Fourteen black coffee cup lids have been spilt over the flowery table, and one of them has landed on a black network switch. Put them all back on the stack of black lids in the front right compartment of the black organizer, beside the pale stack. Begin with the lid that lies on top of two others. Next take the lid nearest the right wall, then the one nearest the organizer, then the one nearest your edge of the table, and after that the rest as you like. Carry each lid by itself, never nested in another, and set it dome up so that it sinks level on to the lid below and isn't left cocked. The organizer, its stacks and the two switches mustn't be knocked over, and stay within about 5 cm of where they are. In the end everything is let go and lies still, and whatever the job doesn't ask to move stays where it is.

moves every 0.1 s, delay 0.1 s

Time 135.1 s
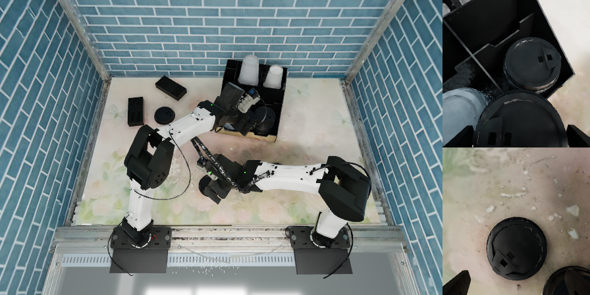C562 R499719333459587526554500584094 L530701391554573542563498423089

L509490506502497500500
L509490508502497500500
L509490507502498500500
L508490506502498500500
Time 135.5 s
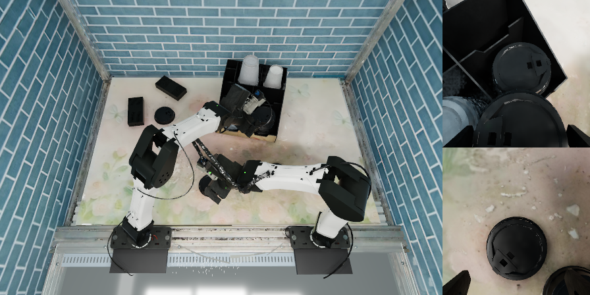C562 R499719333459588526554500584094 L534701390554574541562498422089

L506491506502497500500
L506491506503497500500
L507490506503498499500
L505489507503497499500
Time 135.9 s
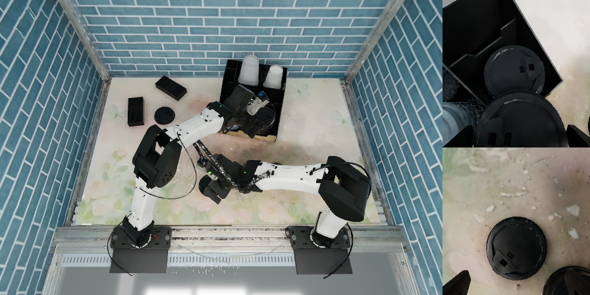C562 R499719333459588526554500584094 L537702389555574540561498421089

L502488509503497499500
L501487509503496499500
L500487510503496499500
L500488509503496499500
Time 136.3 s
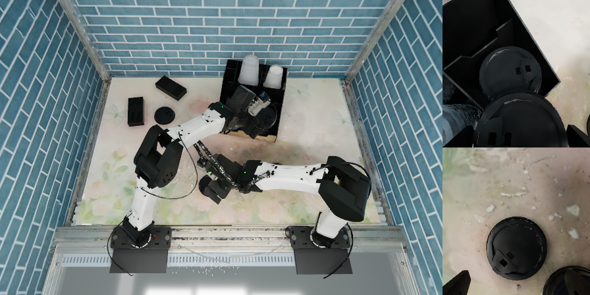C562 R499719333459588526554500584094 L538702389555574539560498420089

L499488509503496499500
L499490508502497499500
L499493505
L499497503
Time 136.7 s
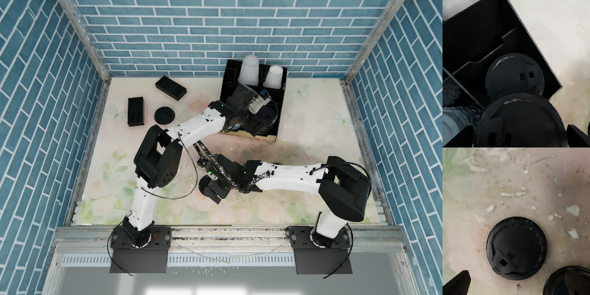C562 R499719333459588526554500584094 L538699391555572542562499422089

L498500501
L498502500
hold
hold
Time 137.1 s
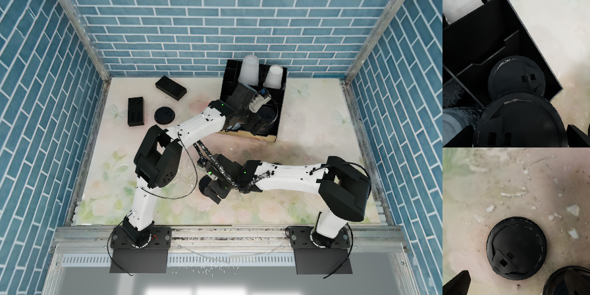C562 R499719333459588526554500584094 L538699391554572543563499422089

hold
R488503507501499503500 L504508504497500503500
R477506514503499506500 L509516507494500506500
R478513513502499505500 L519512517497500504500
R482515512501500503500 L524507521500500501500
R487510510501500503500 L525500520502500498500
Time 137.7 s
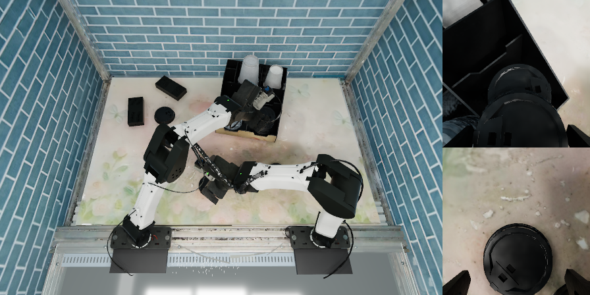C562 R496724334459587526553500585094 L542701396552575541563499422089

R490509507501500502500 L523499516503500497500
R493509505 L521502513503501497500
R497510503500500500500 L513509504
R500511501 L507514499499501501500
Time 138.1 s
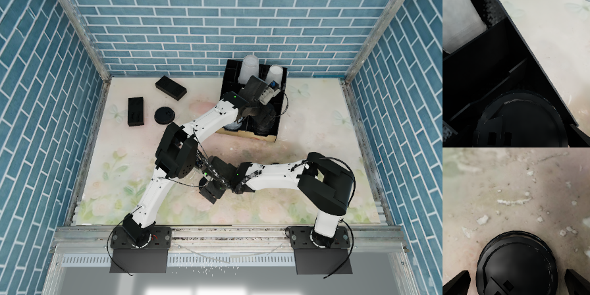C562 R494728336458587526553500585094 L549702403554572544563499423089

R501509500 L504510496
R501507500 L504507496
R500504501 L504506496
R500503501 L503504496
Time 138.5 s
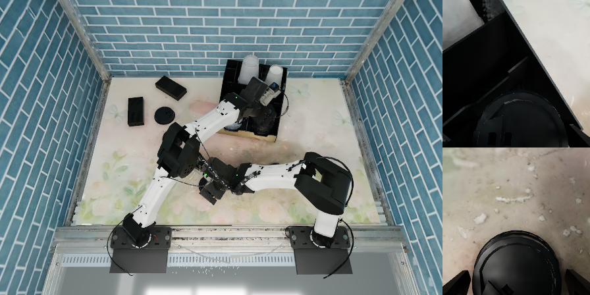C562 R495730336458587526553500585094 L549704403554573543563499423089

R500504501 L503504497
R500503501 L503504497
R500503501499500499495 L503504497500501500514
R500501501499501499495 L502504497500501500506
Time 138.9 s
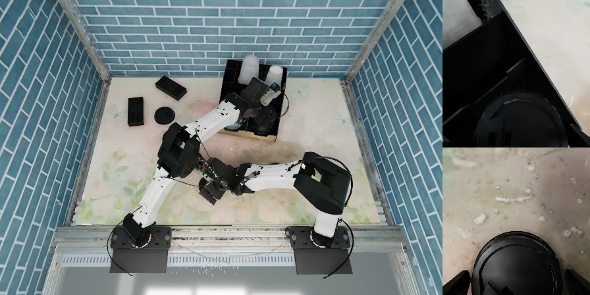C562 R495731336459587526553500585092 L550704402554573543563499422090

R500500501500500500495 L501504499
R500500501500500500495 L500502500
R500500501500500500495
R500500500500500500495
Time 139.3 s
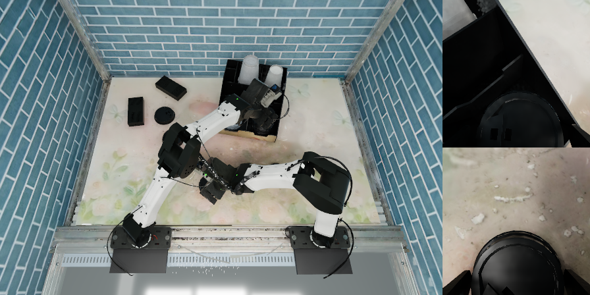C562 R495731336459587526553500585090 L550705402554573542563499422094

R499499500500500500508 L501493502
L502486502
L501475504501499499500
L500465504501497499500
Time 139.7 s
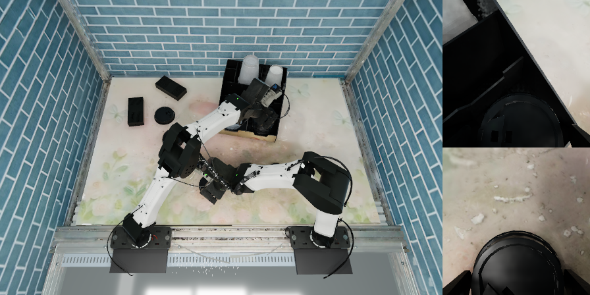C562 R495731336459587526553500585090 L551704403554572543563499422094

L493457503503496497500
L487455502504496496500
L481454499505496496500
L482450500506496495500
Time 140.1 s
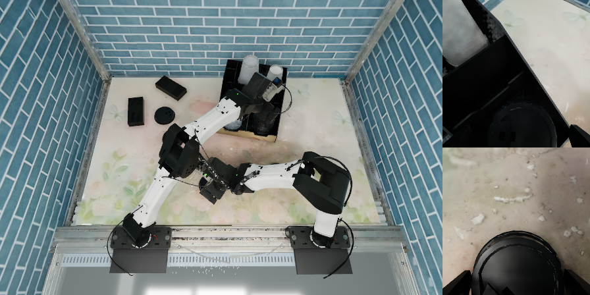C562 R495731336459587526553500585090 L551699403554571545564499423094

L474443499508495493500
L463444500508493493500
L452451500507492494500
L461455506507492493500
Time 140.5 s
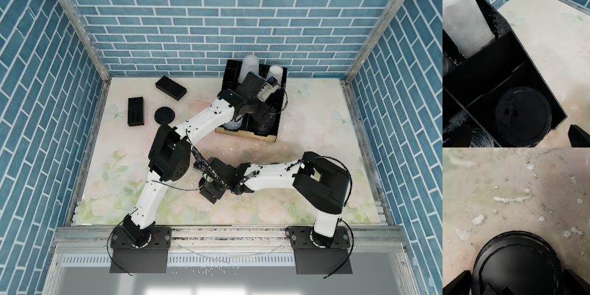C562 R495731336459587526553500585090 L544693400554570547566500425094

L462465506507492494500
L462476504506492495500
L456486500504492497500
L452486503504491497500
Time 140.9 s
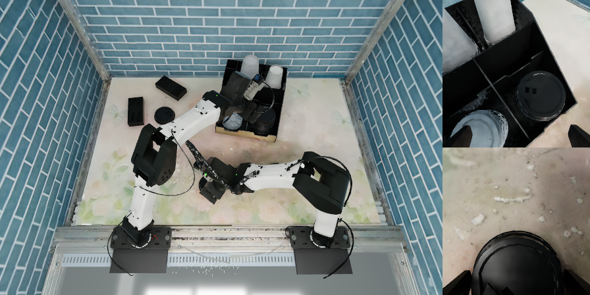C562 R495731336459587526553500585090 L532691399551569551571500429094

L452483506505491496500
L453482506506491496500
R500487501 L454483506506492496500
R499474501501500502500 L455486506506492496500
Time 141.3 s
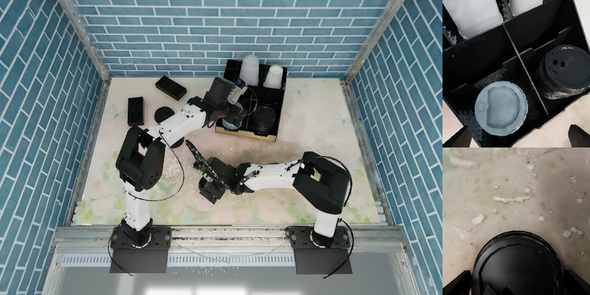C562 R495731336459588526553500585090 L515696399546571554577500436094

R499463502502500503500 L456486507506493496500
R506455508502503504500 L457487507506493497500
R513450514502505505500 L458487508506493497500
R520452518502506504500 L459487507506494497500
